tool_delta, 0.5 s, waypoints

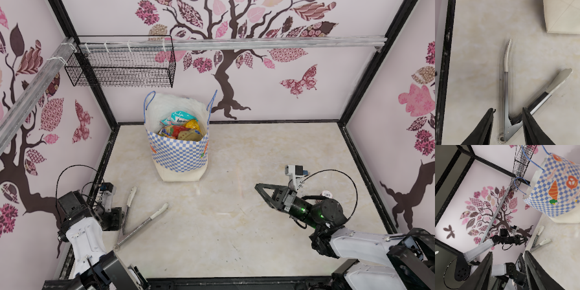R 120 624 362, -87 -23 43, -1 88 47, 45. L -352 790 352, 6 83 56, 100 -6 -1, 40. Camera 881, -1 77 64, 100 1 0

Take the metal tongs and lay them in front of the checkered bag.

R500500500498500500501 L509498494502502501501
